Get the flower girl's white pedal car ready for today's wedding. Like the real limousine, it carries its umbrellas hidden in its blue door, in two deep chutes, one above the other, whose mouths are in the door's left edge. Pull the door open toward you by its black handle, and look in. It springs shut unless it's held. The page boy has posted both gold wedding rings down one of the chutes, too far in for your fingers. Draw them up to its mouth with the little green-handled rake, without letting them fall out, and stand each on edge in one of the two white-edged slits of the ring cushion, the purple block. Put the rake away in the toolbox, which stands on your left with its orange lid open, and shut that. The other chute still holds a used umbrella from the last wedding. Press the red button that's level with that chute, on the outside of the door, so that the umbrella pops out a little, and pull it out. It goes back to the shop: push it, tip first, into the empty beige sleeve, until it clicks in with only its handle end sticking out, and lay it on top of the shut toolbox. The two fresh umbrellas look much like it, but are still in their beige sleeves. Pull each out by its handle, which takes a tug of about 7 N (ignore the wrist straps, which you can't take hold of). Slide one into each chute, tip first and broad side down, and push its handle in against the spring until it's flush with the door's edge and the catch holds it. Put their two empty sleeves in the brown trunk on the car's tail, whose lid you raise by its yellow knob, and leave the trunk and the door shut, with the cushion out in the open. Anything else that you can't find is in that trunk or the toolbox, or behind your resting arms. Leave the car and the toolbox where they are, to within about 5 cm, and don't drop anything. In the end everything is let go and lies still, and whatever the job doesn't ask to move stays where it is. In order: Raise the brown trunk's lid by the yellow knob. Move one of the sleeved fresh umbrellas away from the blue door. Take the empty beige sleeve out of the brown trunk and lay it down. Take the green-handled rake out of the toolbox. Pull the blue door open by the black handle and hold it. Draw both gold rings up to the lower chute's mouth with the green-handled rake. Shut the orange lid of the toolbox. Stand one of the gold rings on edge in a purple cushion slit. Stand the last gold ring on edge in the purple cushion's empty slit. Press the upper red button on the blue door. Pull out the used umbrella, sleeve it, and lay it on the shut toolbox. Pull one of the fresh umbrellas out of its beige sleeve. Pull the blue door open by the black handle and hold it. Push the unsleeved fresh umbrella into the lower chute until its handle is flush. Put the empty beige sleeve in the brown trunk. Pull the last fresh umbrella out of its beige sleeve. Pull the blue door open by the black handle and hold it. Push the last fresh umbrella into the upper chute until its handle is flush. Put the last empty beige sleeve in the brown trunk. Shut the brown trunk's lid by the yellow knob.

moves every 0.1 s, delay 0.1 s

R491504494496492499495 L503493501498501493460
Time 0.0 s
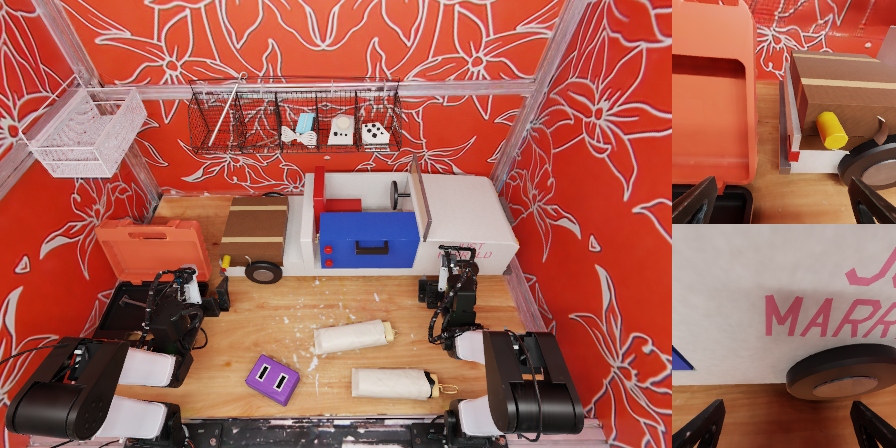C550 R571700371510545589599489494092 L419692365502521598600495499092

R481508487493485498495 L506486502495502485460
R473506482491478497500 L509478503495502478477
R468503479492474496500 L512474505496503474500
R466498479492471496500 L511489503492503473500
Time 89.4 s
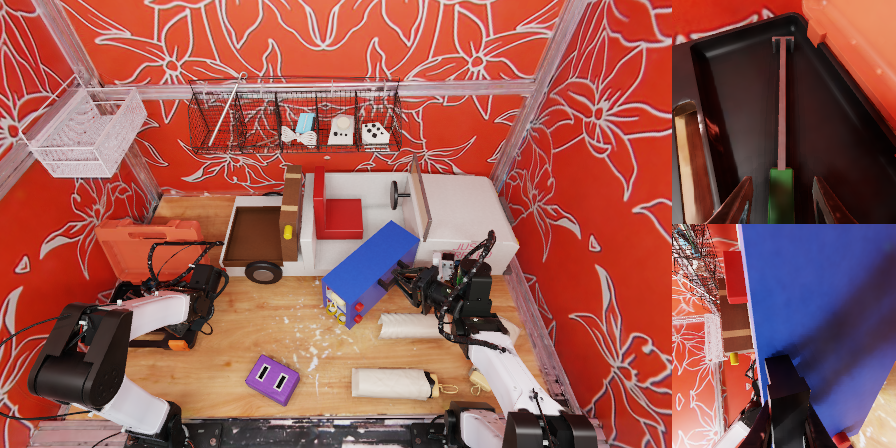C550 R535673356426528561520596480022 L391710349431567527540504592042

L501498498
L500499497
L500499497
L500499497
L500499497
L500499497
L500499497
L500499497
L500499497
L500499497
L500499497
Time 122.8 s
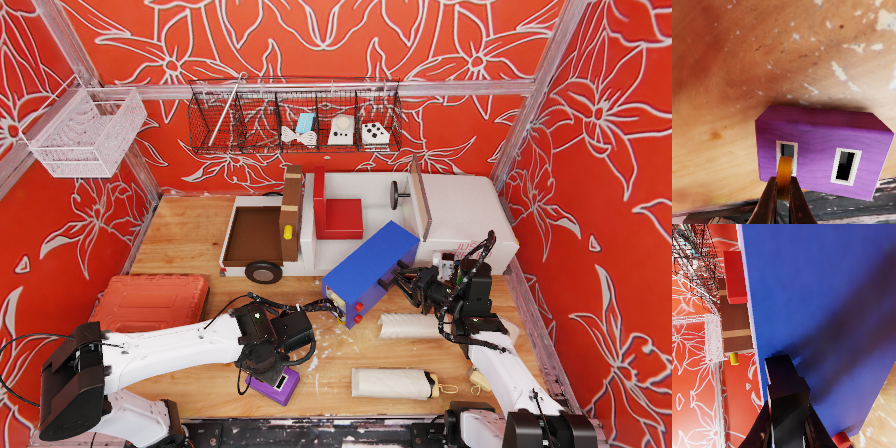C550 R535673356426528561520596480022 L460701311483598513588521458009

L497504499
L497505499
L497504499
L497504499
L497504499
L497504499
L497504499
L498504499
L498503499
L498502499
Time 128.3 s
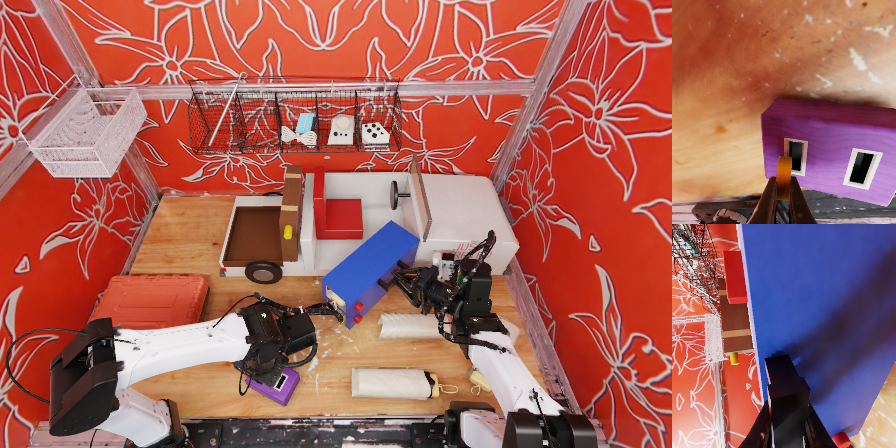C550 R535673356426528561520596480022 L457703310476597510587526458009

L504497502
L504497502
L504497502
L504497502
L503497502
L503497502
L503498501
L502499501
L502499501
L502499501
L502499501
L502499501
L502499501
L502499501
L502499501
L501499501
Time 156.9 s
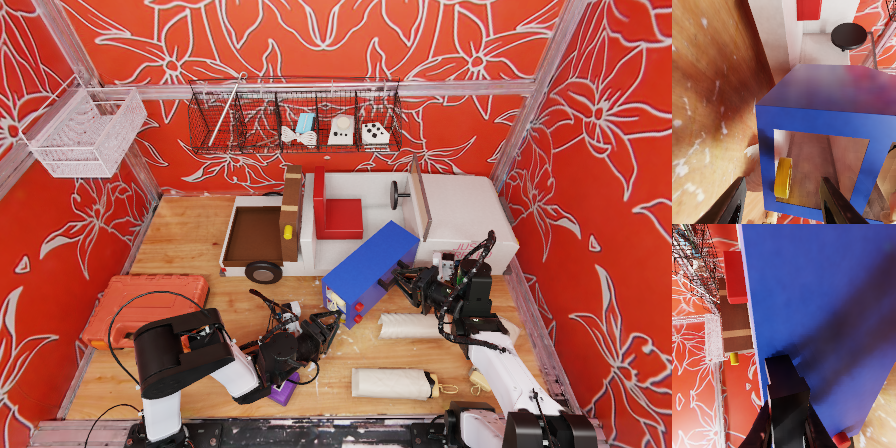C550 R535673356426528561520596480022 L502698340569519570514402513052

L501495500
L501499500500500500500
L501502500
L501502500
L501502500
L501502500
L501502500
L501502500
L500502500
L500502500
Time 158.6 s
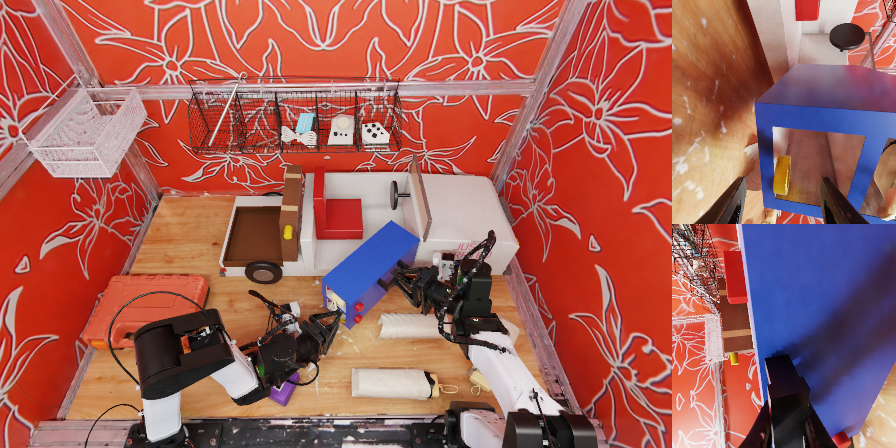C550 R535673356426528561520596480022 L502698340569519570514402513052

hold
L505502503496504505505
L509505505492509510505
L511503507491511511500
L510499508492510510500
L509503505492509510500
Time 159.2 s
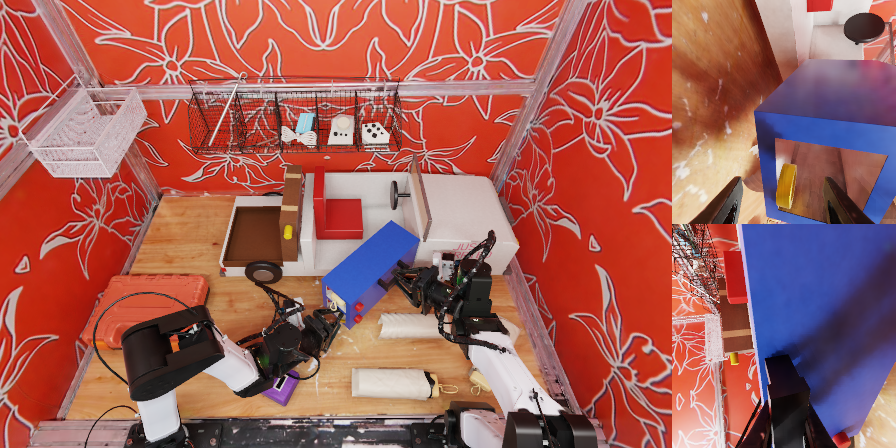C550 R535673356426528561520596480022 L504698342571526565520404517057

L508507502493508510500
L507503504494507508500
L506498506495506506500
L505493505497505503500
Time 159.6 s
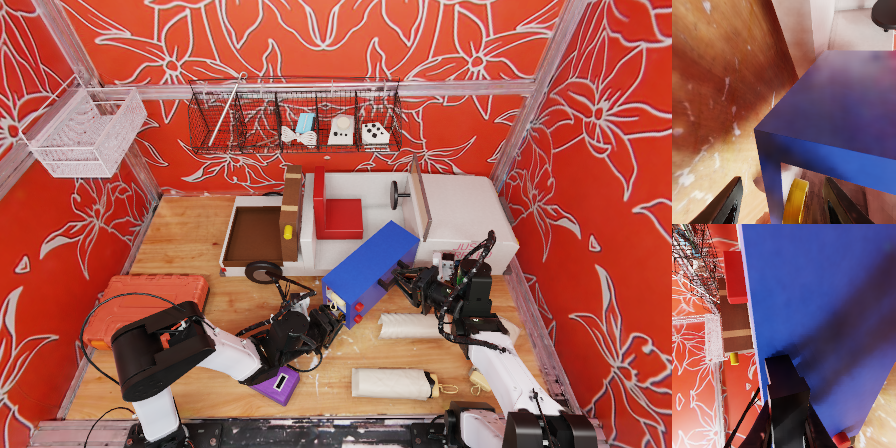C550 R535673356426528561520596480022 L506701343572537559530407522057

L504491503499503501500
L503490500
L502492500
L502494499500501500500
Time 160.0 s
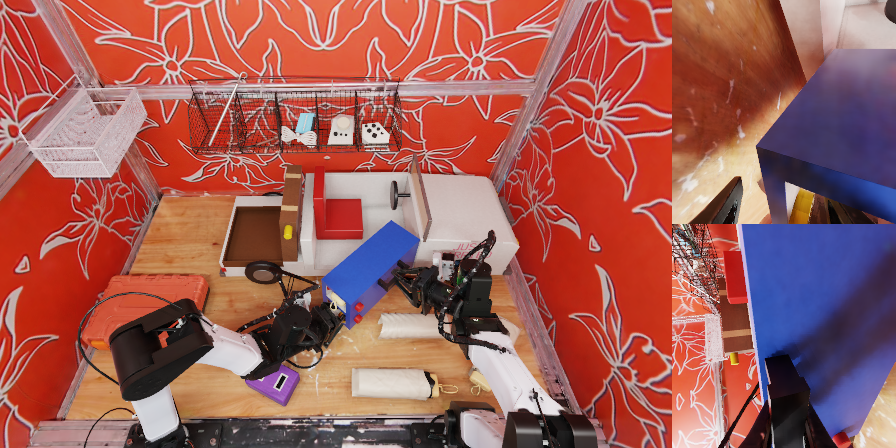C550 R535673356426528561520596480022 L507702344572541556533409524057

L501496499
L500497499
L500497499
L500497499
L500497499
L500497499
L500497499
L500497499
L499497499
L500497499
L499497499
L499497500
L499497500
L500497499
L500497499
L500497499500501500483
L500497500500501500483
L499497500500500500490
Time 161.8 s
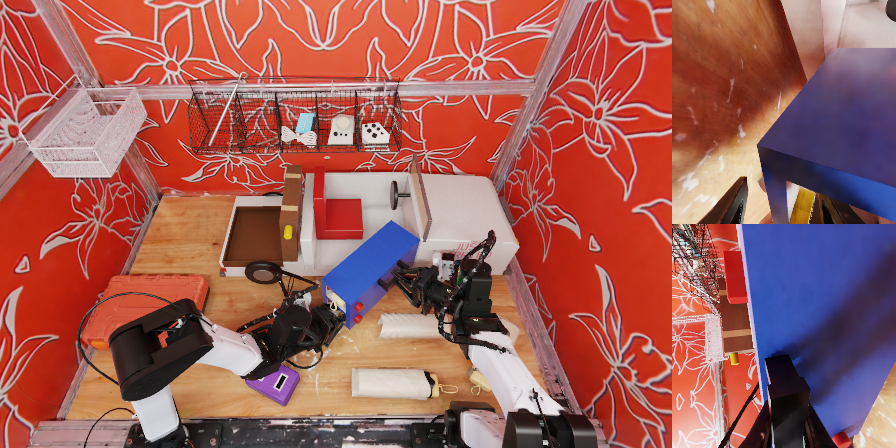C550 R535673356426528561520596480022 L507702344572541556533409524045

hold
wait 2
L498496499
L497494497500500499500
L496495497
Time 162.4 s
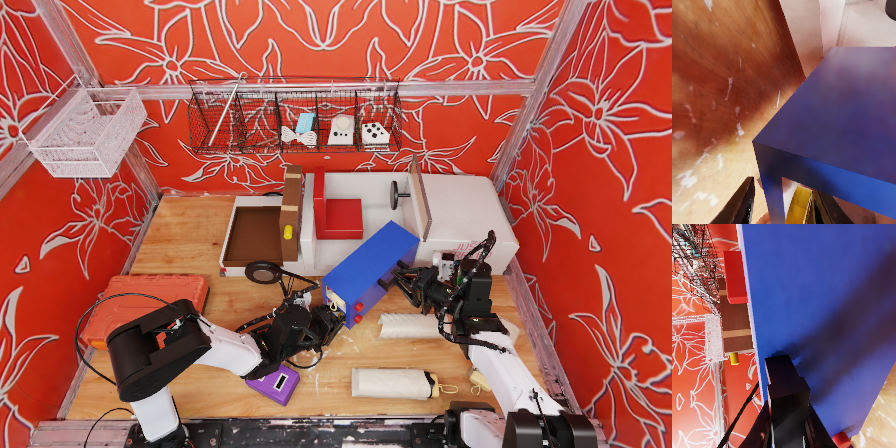C550 R535673356426528561520596480022 L507702344572541556533409524040

L496498497
L498499498
hold
L500500501
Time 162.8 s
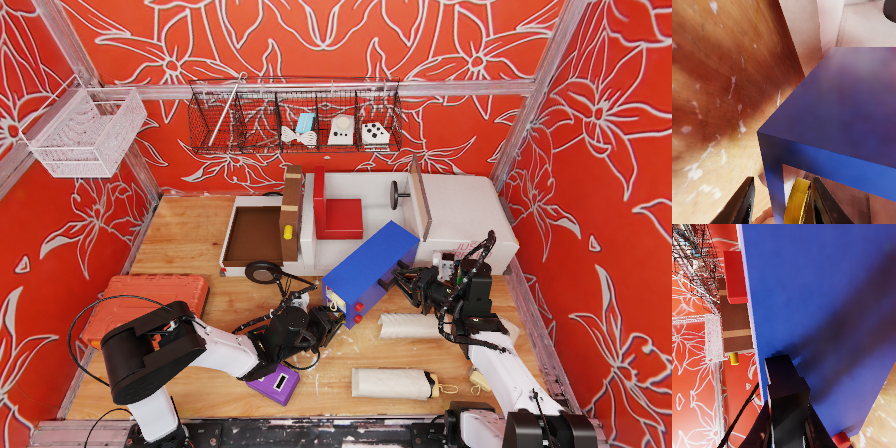C550 R535673356426528561520596480022 L506701343572541556533409524040

L501503501500499500500
L501505501
L501505501
L501505501
L501505501
L501505501
L501504501
L501505501
L501504500
L501504500
L501504500
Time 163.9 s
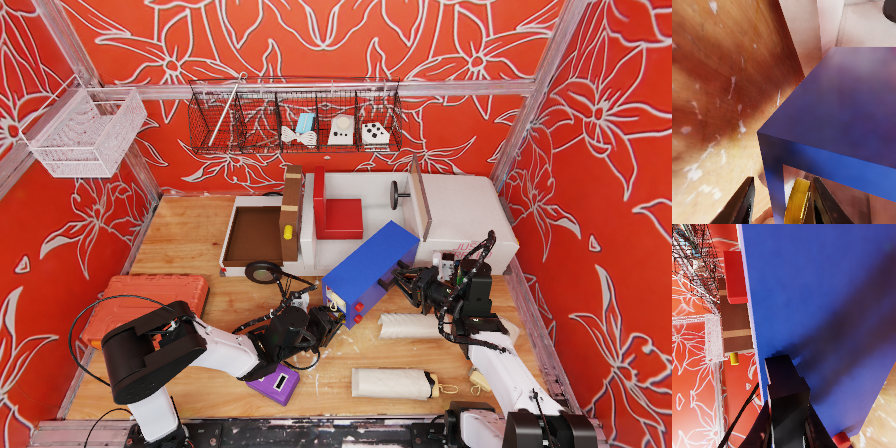C550 R535673356426528561520596480022 L506701343572541556533409524040

L501504500
L501504501
L501504500
L500503500
L500504500
L500504500
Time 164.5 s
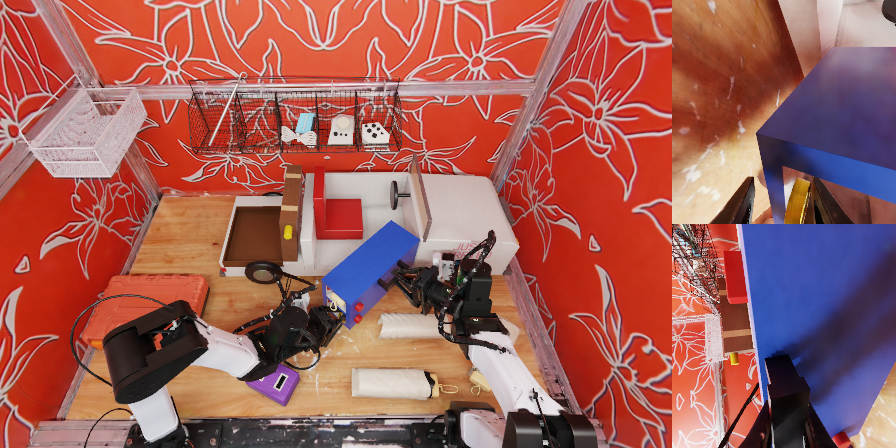C550 R535673356426528561520596480022 L506702343573540556532408524040

L499507499499500502500
L497509498498500503500
L497510498498500503500
L496512497497500504500
L495515496497500505500
L495515496497500505500
L495515496497500505500
L495515496497500505500
L494515495497500505500
L493515495497500505500
L493515494497500505500
L493515494497500505500
L492515494496500505500
L492515493496500505500
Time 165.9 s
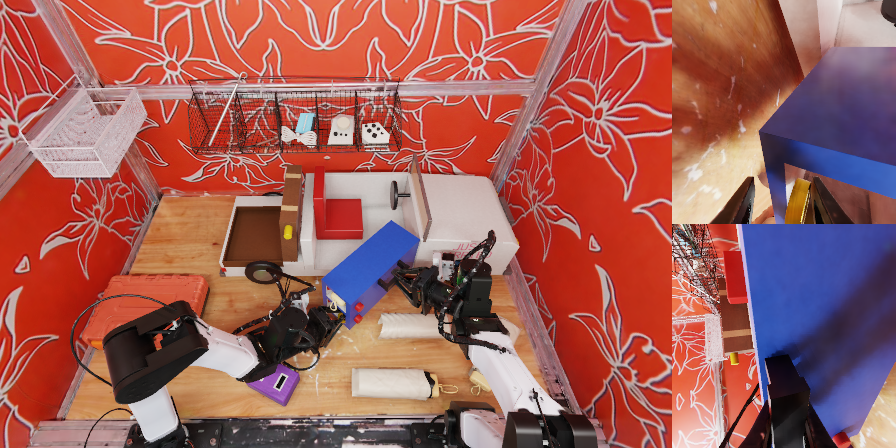C550 R535673356426528561520596480022 L505702343573540556532408524040

L492515494496500506500
L493515494496500506500
L493515494496500506500
L493515494496500506500
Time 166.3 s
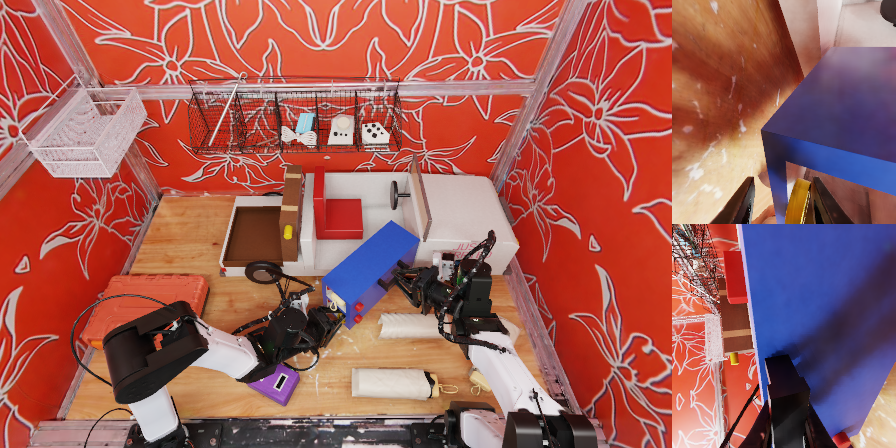C550 R535673356426528561520596480022 L505702342573539556532408523040

L493515494496500506500
L493515494496500506500
L493515494496500506500
L493515494496500506500
L494513496497500505500
L495513496497500505500
L495513497497500504500
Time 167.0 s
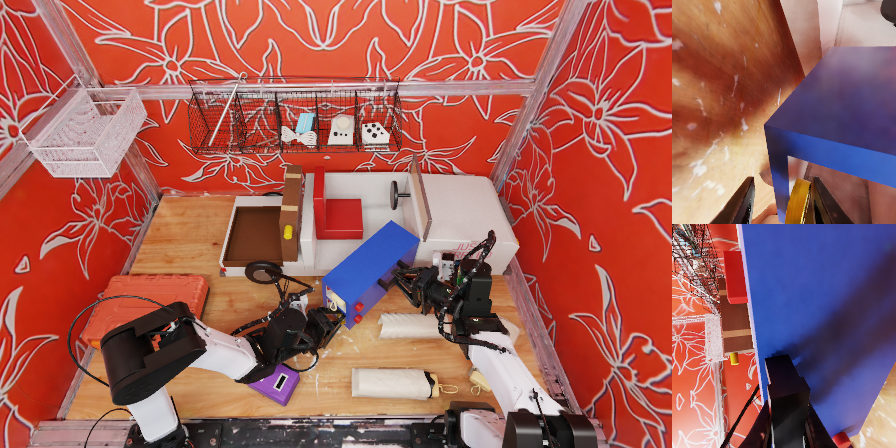C550 R535673356426528561520596480022 L505702342573540556532408524040

L495512497497500504500
L495513497497500504500
L495513497497500504500
L496513497497500504500
L496512497497500504500
L496512497497500504500
L496512497497500504500
L496512497497500504500
L497508498498500503500
L498504499
L499501500499500501500
L501497501500500500500
L502493501502499497505
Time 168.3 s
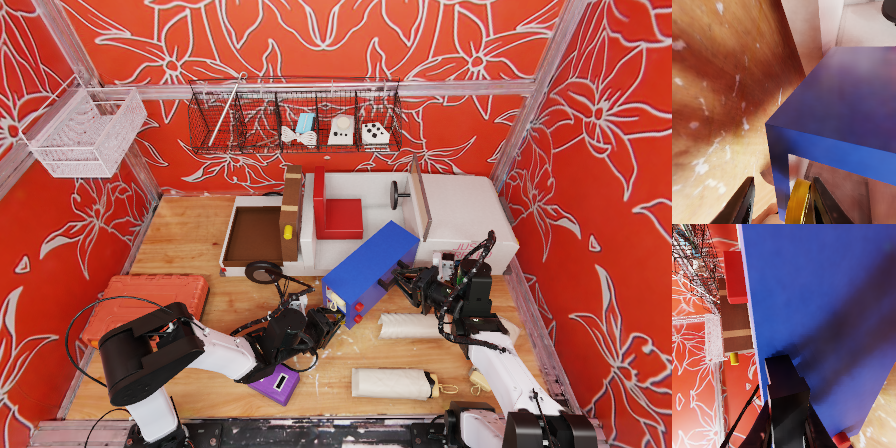C550 R535673356426528561520596480022 L505702342572541556533409524040

L502490501505498494505
L502487502507498491500
L504482503508497488500
L505482505507498489500
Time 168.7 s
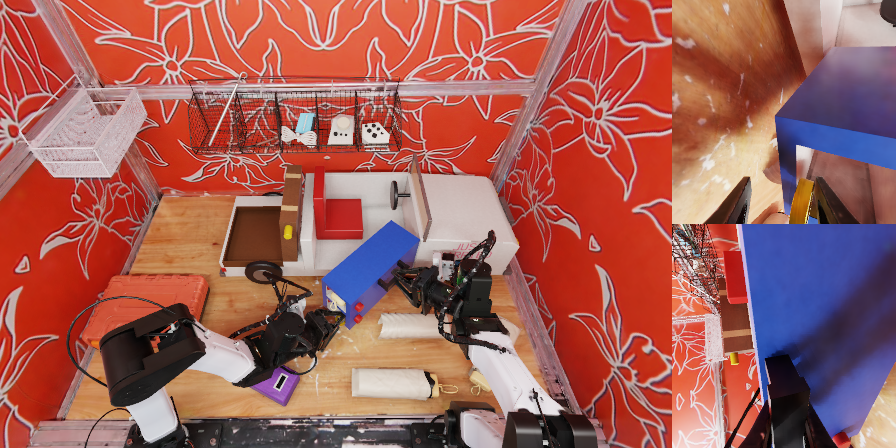C550 R535673356426528561520596480022 L504702341572538557531408522045

L506482506506498490500
L506482506505498491500
L506482506505498492500
L506482506504499492500
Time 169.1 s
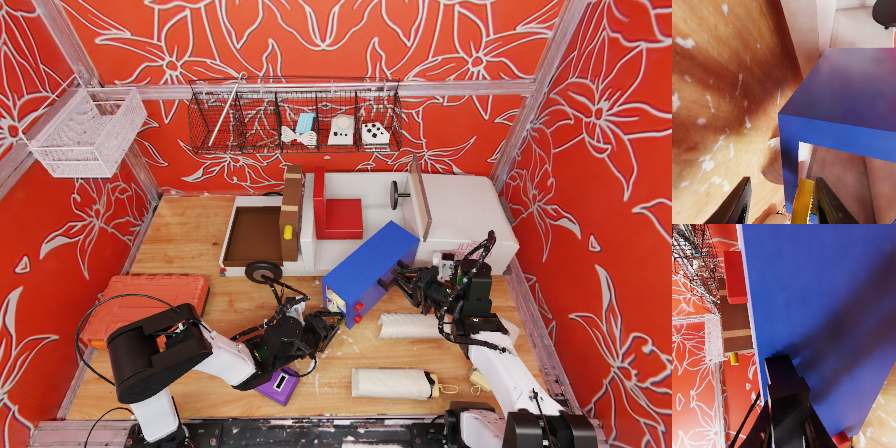C550 R535673356426528561520596480022 L504702341573536559529407521045

L506482506504499492500
L506482506504499492500
L506482506504499492500
L506482506504499492500
L506482506504499492500
L506482506504499492500
L506482506504499493500
L506483506504499493500
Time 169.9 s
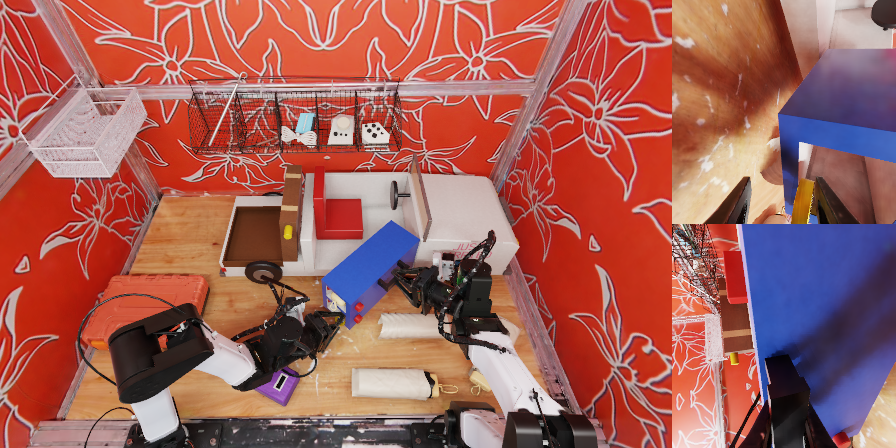C550 R535673356426528561520596480022 L504702341573536559529407521045

L505483506504499493500
L505483506504499493500
L505483505504499494500
L505483505504500494500
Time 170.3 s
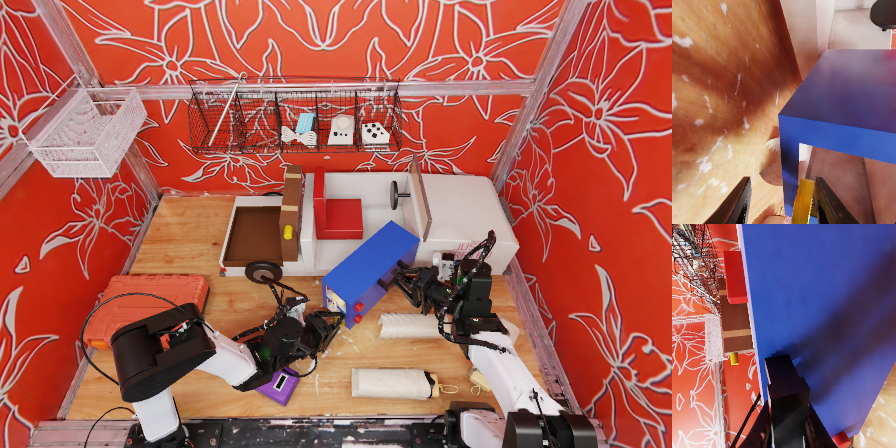C550 R535673356426528561520596480022 L504702341573535559528406521045

L505483505504500494500
L502490503502500497500
L501496501501500499500
L499501500500500501500
L498503499499500502500
L498504499
L497505499
L498506499498500503500
L498507500498500503500
L499507500498500503500
L500507501498500503500
L500507502498500503500
L501507503498500503500
L501507503498500503500
L502507503498500503500
L502505503
L502503503499500502500
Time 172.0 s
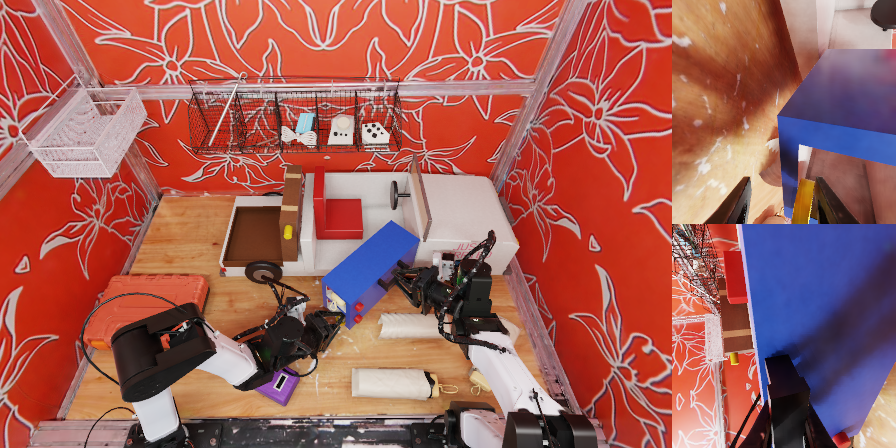C550 R535673356426528561520596480022 L504702341573535559528406521045

L502502503500500501500
L502500503
L502500503
L502500503
L502500503
L502500503
L502500503
L502500503
L502500503
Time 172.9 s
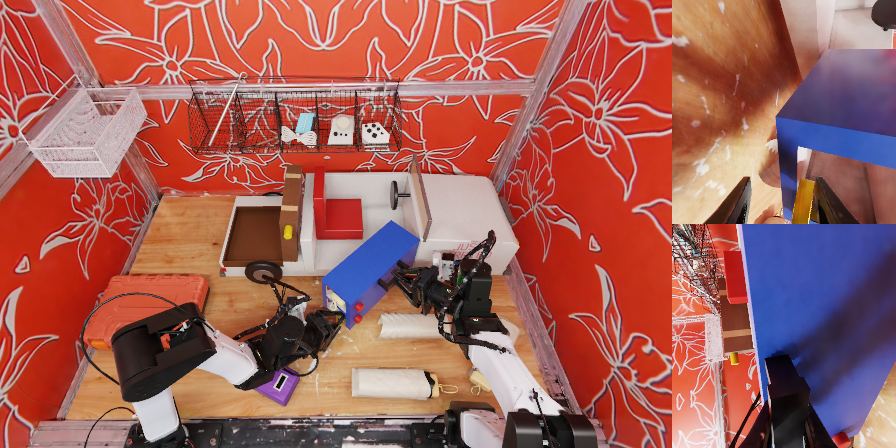C550 R535673356426528561520596480022 L505702341573536559528407521045

L501501502
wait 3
L501496502501500498500
L504486502504500495500
L505482503505500493500
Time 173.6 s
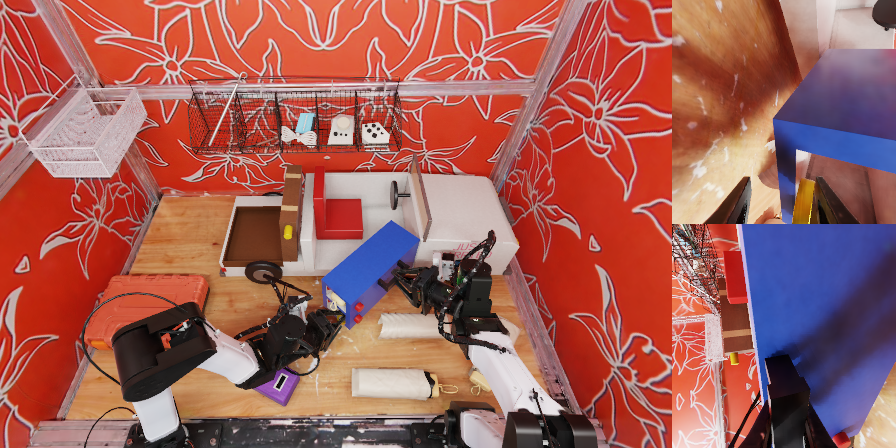C550 R535673356426528561520596480022 L505702341572536559529407522045

L505482503504500493500
L504482503504500493500
L504482503504500494500
L504482502504500494500
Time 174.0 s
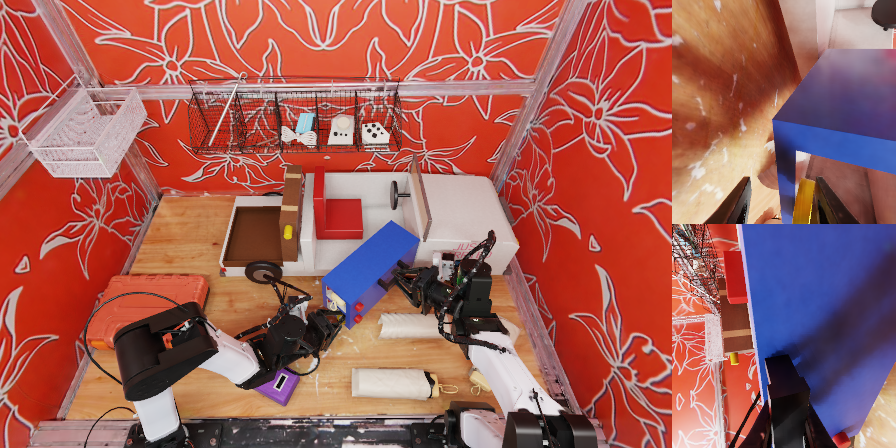C550 R535673356426528561520596480022 L505702342573535559528406521045

L504482503504500494500
L504482503504500494500
L504482503504500494500
L504482503504500494500
L504482503504500494500
L504482503504500494500
L504483502504500494500
L504482502504500494500
L504483502504500494500
L503484503504500494500
L503485503503500494500
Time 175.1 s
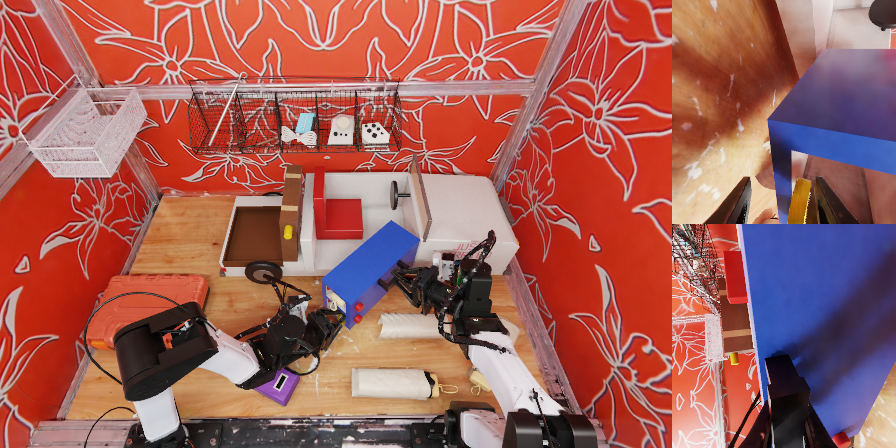C550 R535673356426528561520596480022 L505702342573534559527406521045

L503486502503500495500
L503487501503500495500
L503487501503500496500
L503487502503500495500
L502487502503500496500
L502487503503500496500
L502488502503500496500
L503487502503500496500
L503488501503500496500
L503487502503500496500
L502487502503500496500
L500482501505497492500
L498476499508494488500
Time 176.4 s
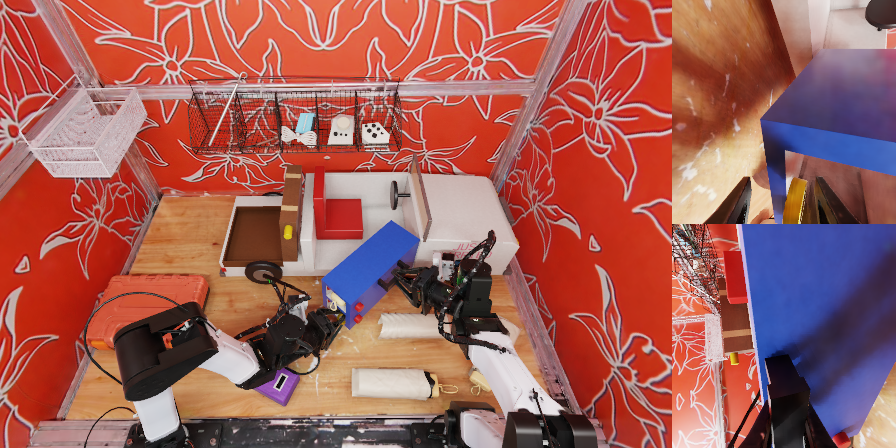C550 R535673356426528561520596480022 L506701342573533560526406520045

L495478497509492487500
L493484494508492488500
L493486495507492489500
L493486496506492489500
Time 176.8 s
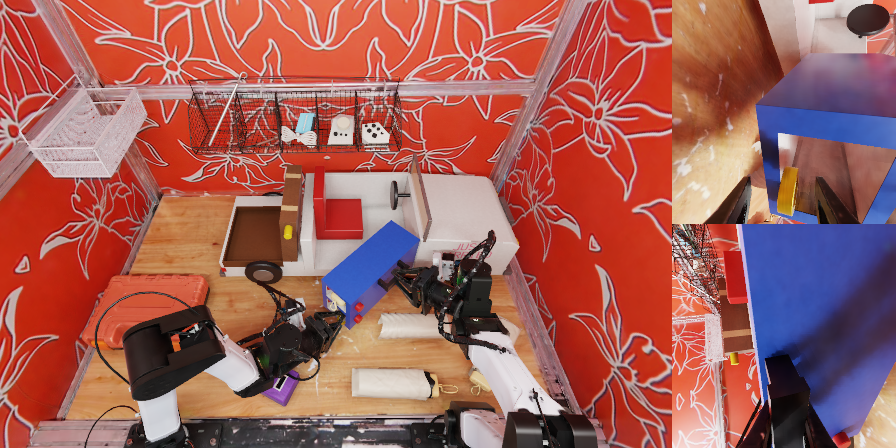C550 R535673356426528561520596480022 L504700340571525566520403515045

L495485497505493490500
L496485498504495491500
L497486500503497493500
L498490500501498496500
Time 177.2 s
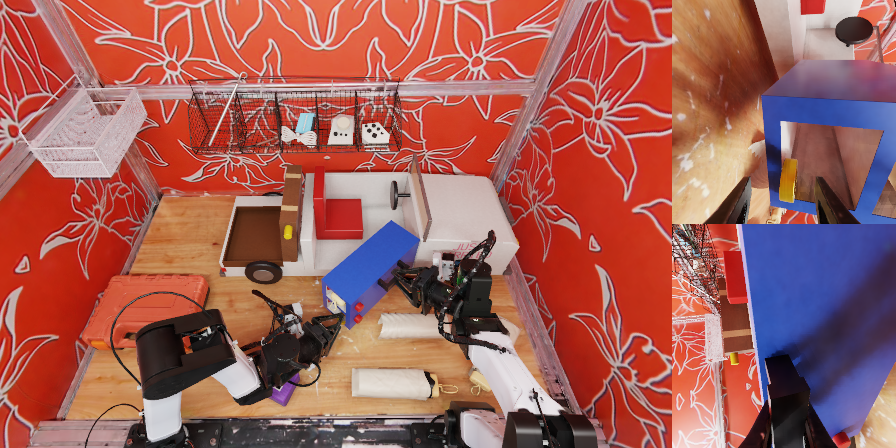C550 R535673356426528561520596480022 L504699339569520569516402513045

L499496500500499498500
L499497499
L500497499
L500496499
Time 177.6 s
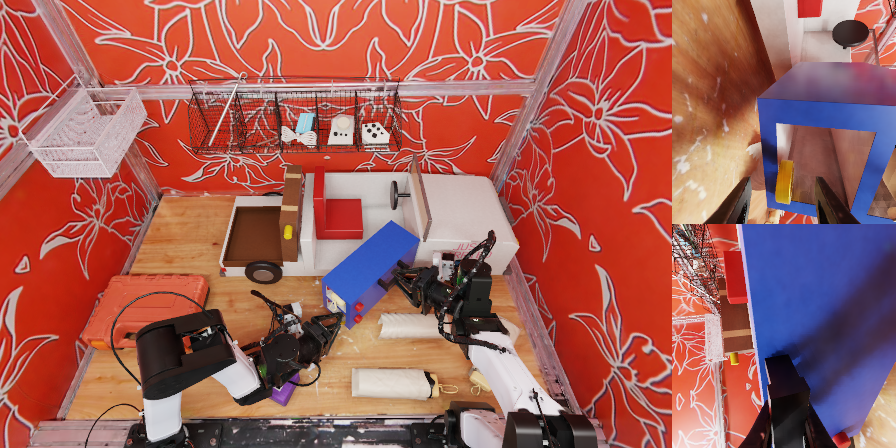C550 R535673356426528561520596480022 L503698340569520570515402512045

L500496499
L500496499
L500496499
L500496499
L500496499
L500497499
L500497499
L500497500
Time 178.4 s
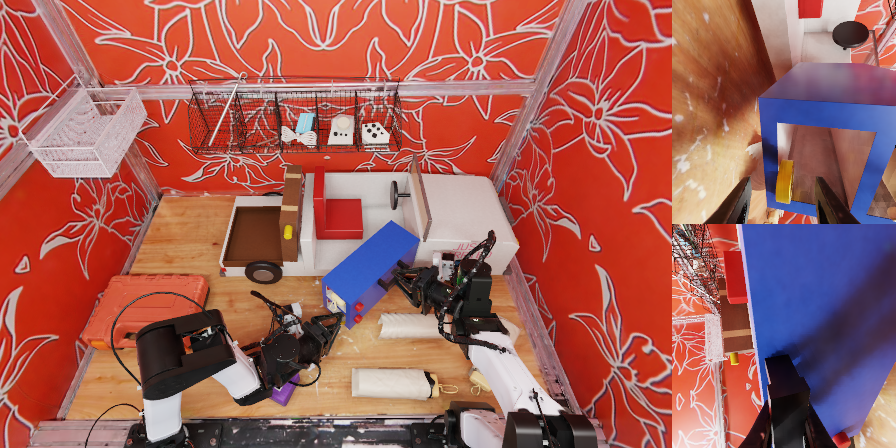C550 R535673356426528561520596480022 L503698339568520570515402513045

L500497500
L500497500
L500497500
L500497500
L500497500
L500498499
hold
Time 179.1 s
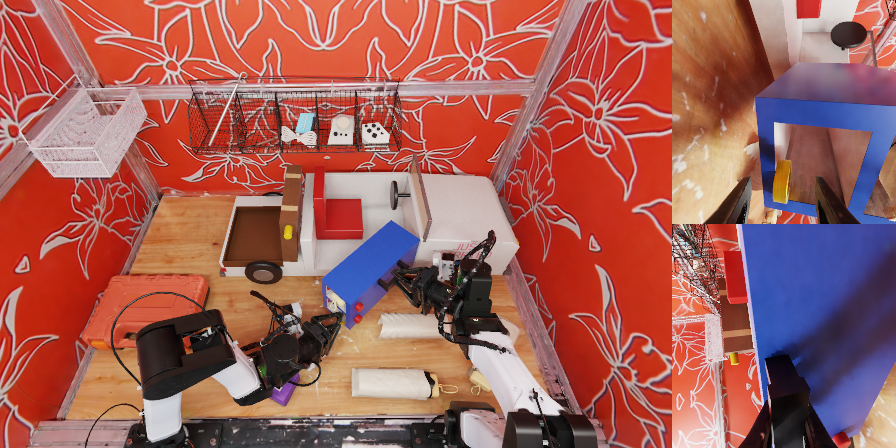C550 R535673356426528561520596480022 L503698340569519570514402513045

hold
hold
hold
L499500500500501501460
L499500500500501501460
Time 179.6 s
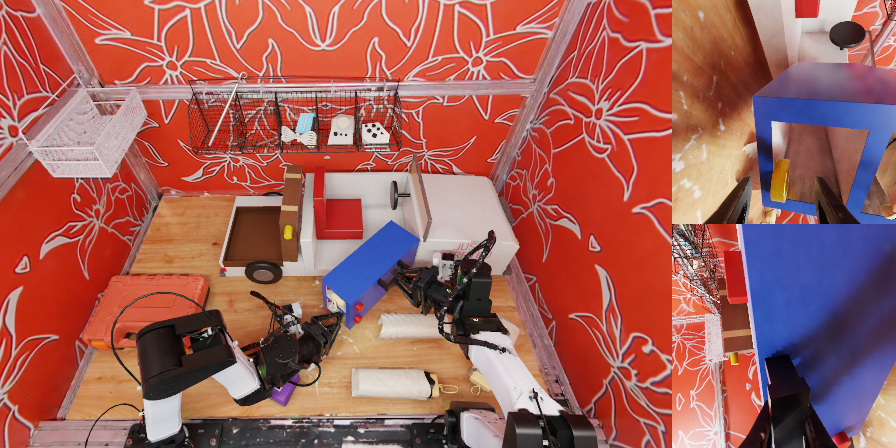C550 R535673356426528561520596480022 L503698339569518570513402512034

L500500500500500501477
L500499500500500501493
L500499500500500501493
L500499500500501501493
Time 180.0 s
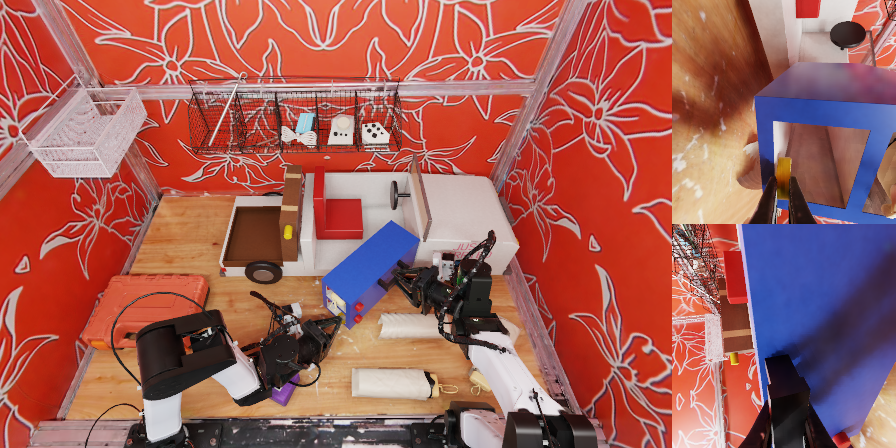C550 R535673356426528561520596480022 L503698339569518570514402513009

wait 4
L491496494499500502493
L482492487499498504493
L477495481499500509493
L479499478500502513493
L489505483500505520493
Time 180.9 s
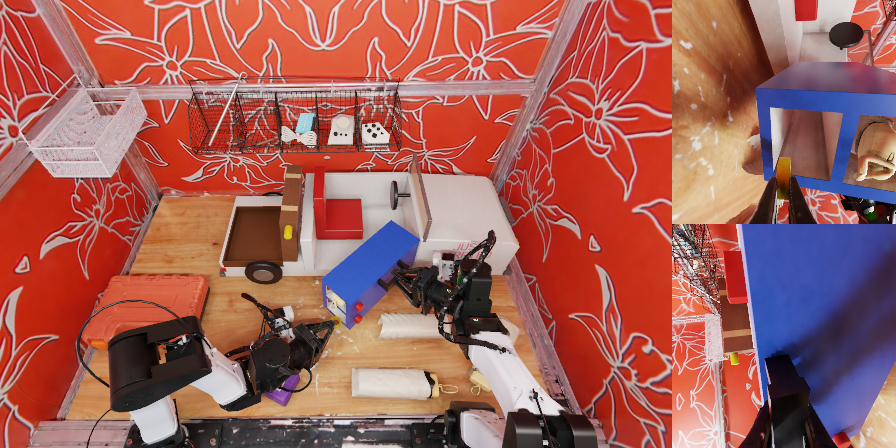C550 R535673356426528561520596480022 L498695335569522569517402513009

L497509488500507526493
L500510491500508529493
L501509491500509529493
L498510489499511530493
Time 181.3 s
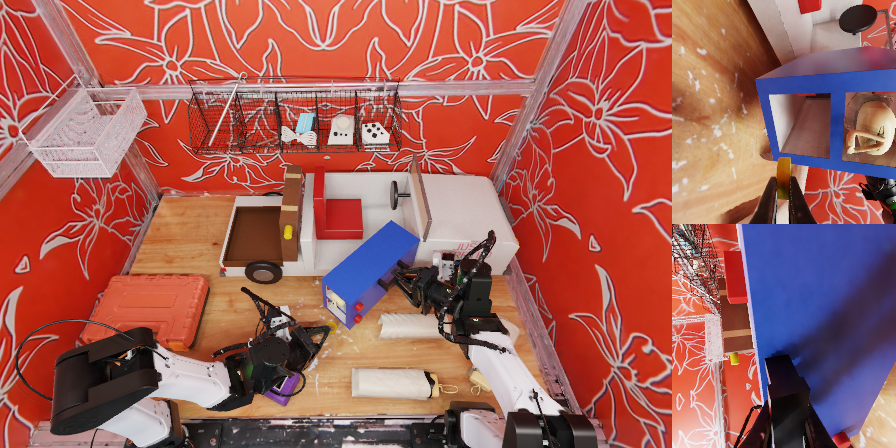C550 R535673356426528561520596480022 L497694331567534566536407512009

L496511488499511530493
L494509487499512530493
L493507487499512529493
L491505486498513529493
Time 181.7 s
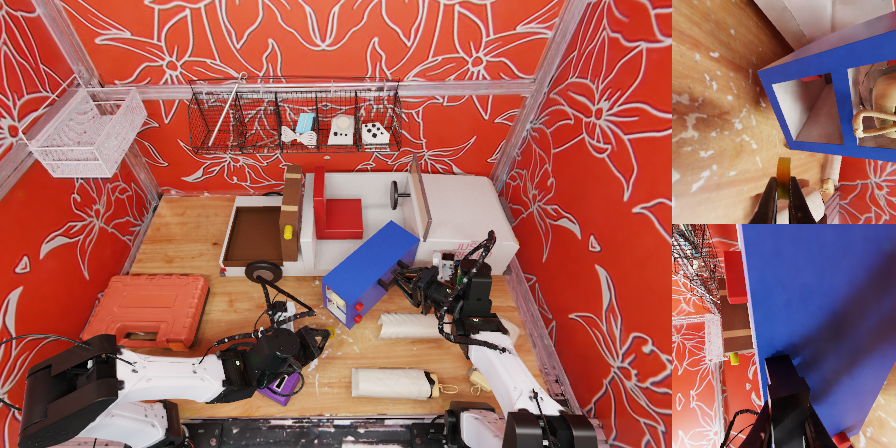C550 R535673356426528561520596480022 L496695329562552559559420508009

L489504485498513528493
L487503484498514528493
L485502483497514527493
L483502483496514527493
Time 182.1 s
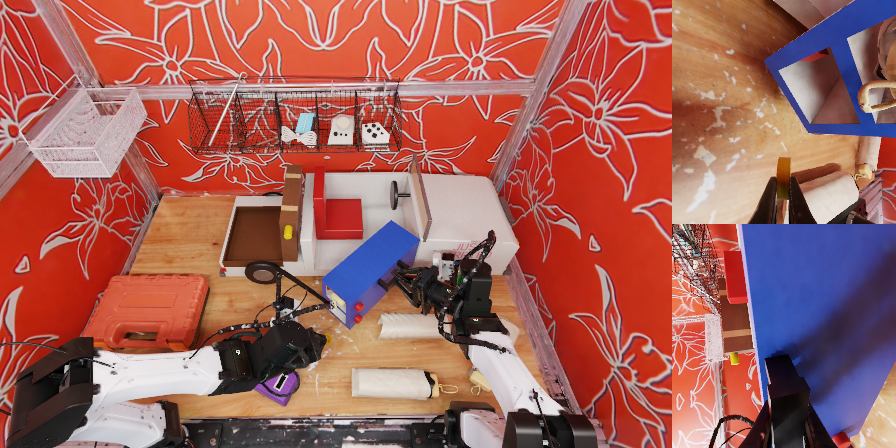C550 R535673356426528561520596480022 L494695325553567551578437502009

L482501483496514527493
L480503482495515527493
L479505481495516527493
L477506480493516528493
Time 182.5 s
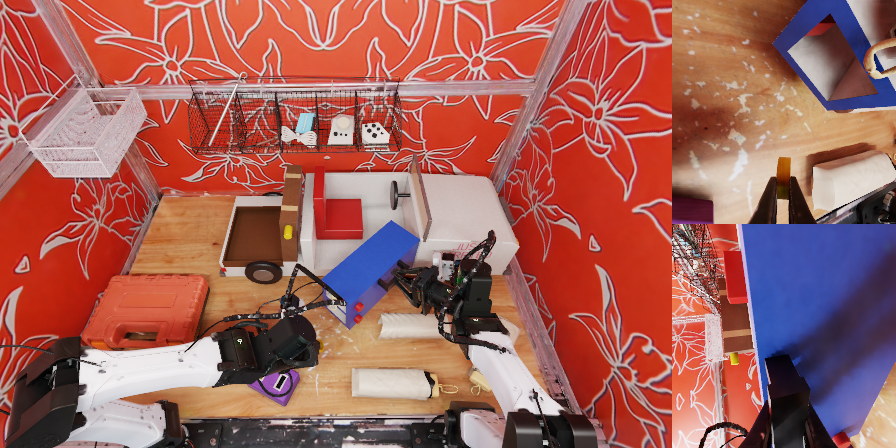C550 R535673356426528561520596480022 L490695321542580542590457493009

L475506480493516528493
L474503479492516527493
L472501479492517527493
L470500478491517526493
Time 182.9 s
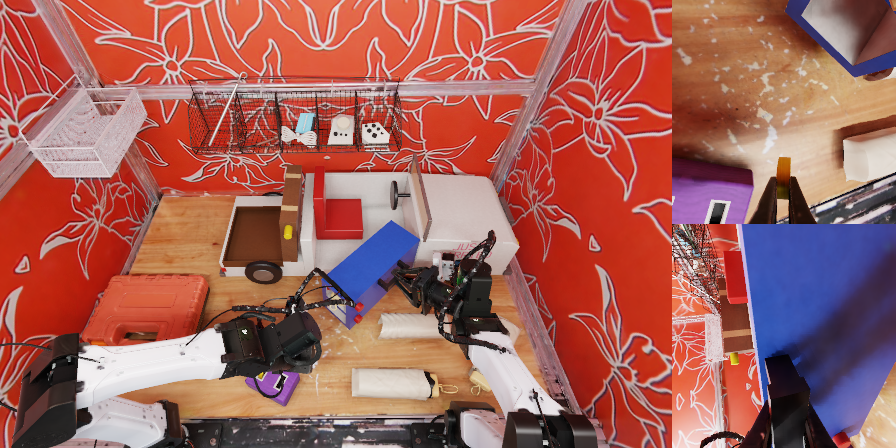C550 R535673356426528561520596480022 L484695316528591532596477482009

L469499478490517526493
L467498477489516526493
L468496478489516525493
L475497483491512519493
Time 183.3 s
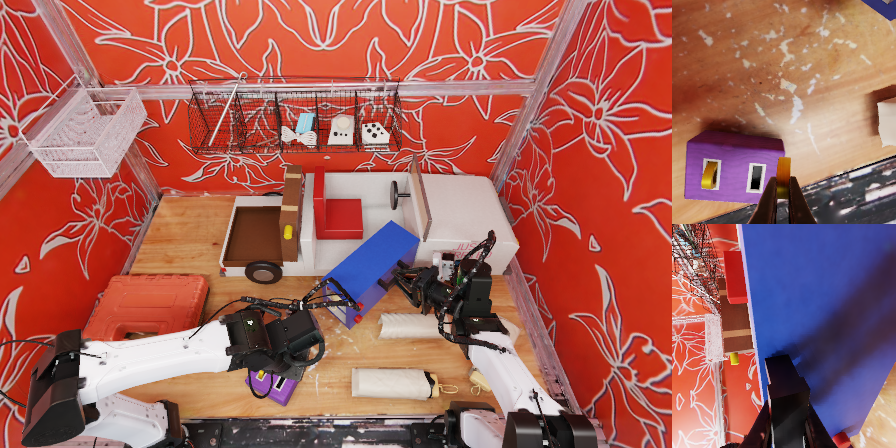C550 R535673356426528561520596480022 L478694311512597521595495469009

L484499489494509514493
L493502494496507511493
L495506495496505510493
L495508496496504509493
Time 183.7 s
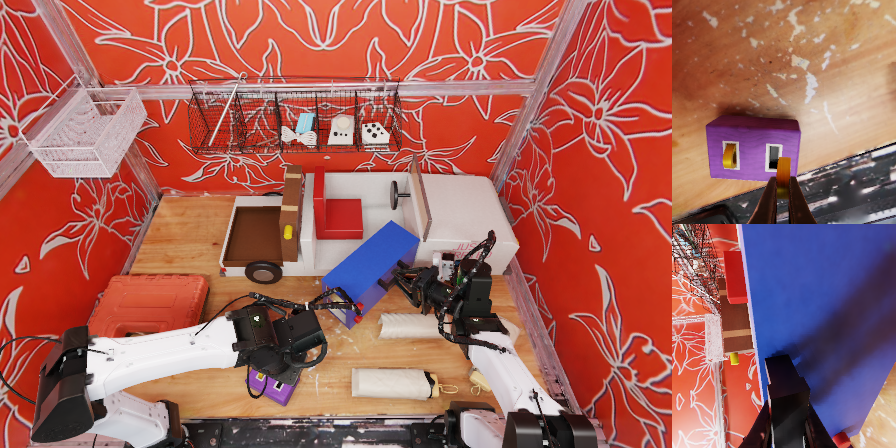C550 R535673356426528561520596480022 L475694309502599515592505461009

L492508495497502508493
L492508496497502508493
L491509496497501508493
L490510495497501509493
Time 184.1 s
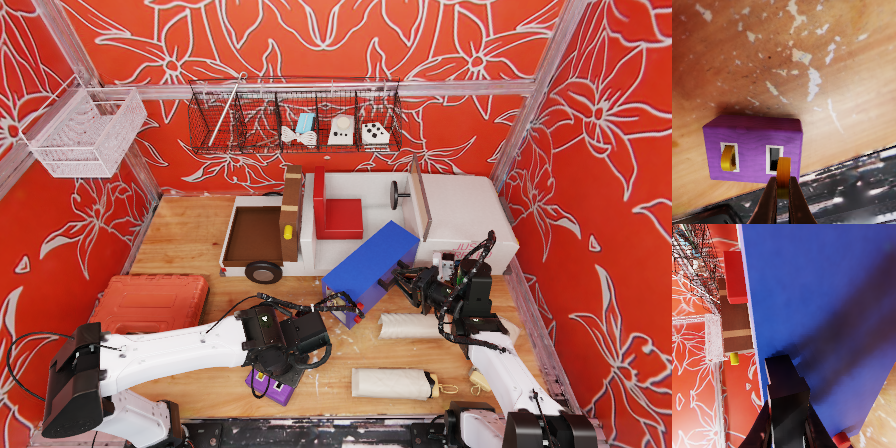C550 R535673356426528561520596480022 L474697308498599514591507459009

L489511495497501509493
L489509495497501508493
L489507495497501508493
L490505495498501507493
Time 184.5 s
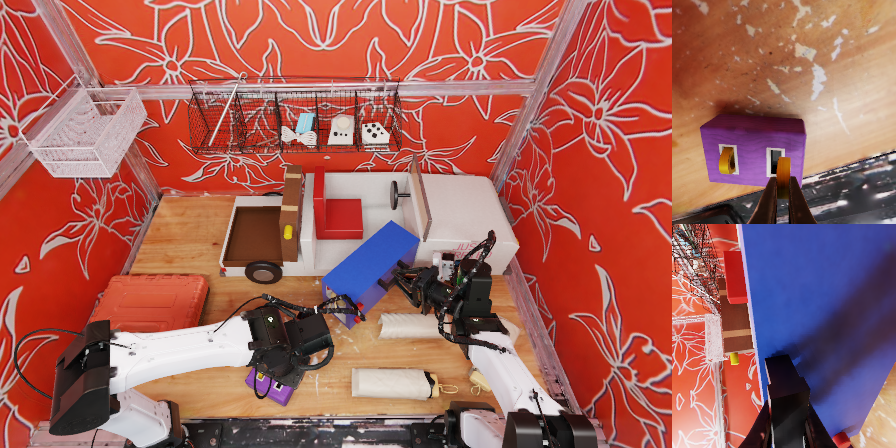C550 R535673356426528561520596480022 L474698308496599513591509459009

L490504496498501506493
L491504496498501506493
L491504496498501506493
L491504496498501506493
L491504496498501506493
L491504496498501506493
L492503496498500505493
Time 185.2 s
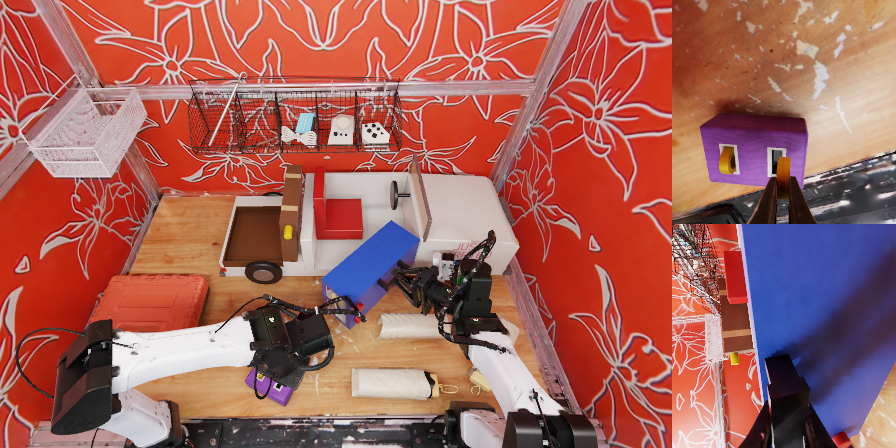C550 R535673356426528561520596480022 L473699308494599512590510459009

L494502497499500504493
L496500498
L497500499
L498500500
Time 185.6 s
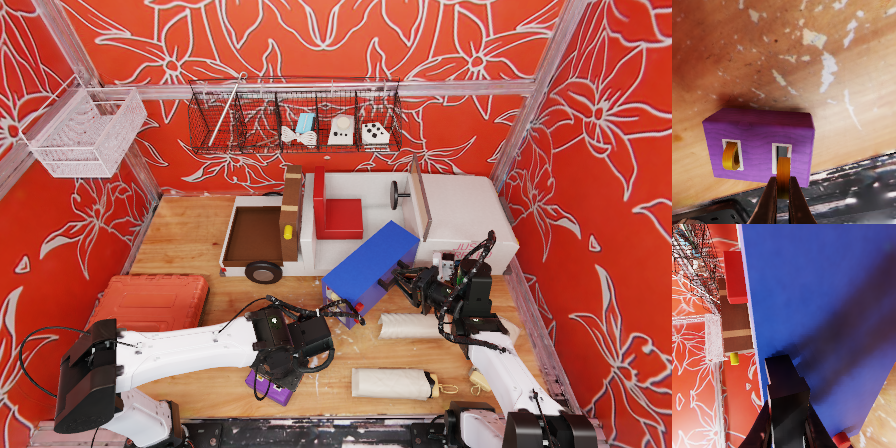C550 R535673356426528561520596480022 L472699307491599511590512458009

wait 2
L497503499499500502493
L495508497499501504493
L494510495498501504493
L495508496499501503493
L498504498
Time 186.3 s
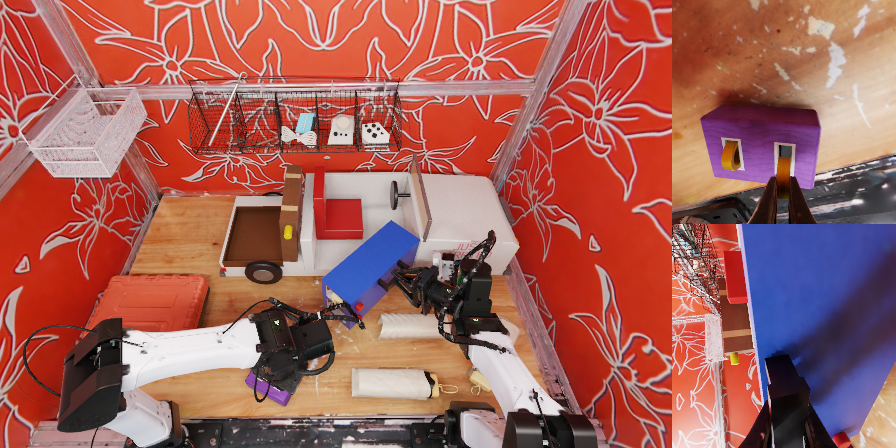C550 R535673356426528561520596480022 L470701306488599509589515457009

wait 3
L500503500500500501493
L500505500499500502493
L500506500499500503493
L500507500499500503493
